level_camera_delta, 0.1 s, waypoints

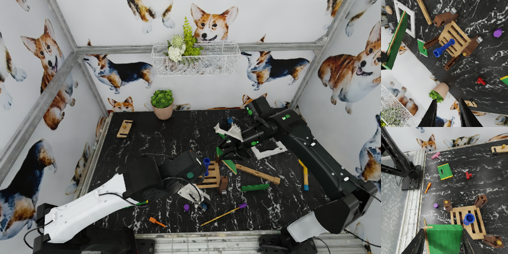R 100 580 374, -80 60 -9, 2 18 98, 47. L -19 580 290, 27 79 55, -66 56 -50, 29. Camera 891, -1 76 64, 100 1 0

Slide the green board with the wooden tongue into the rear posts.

R457495507505488518453 L521509505518500510499
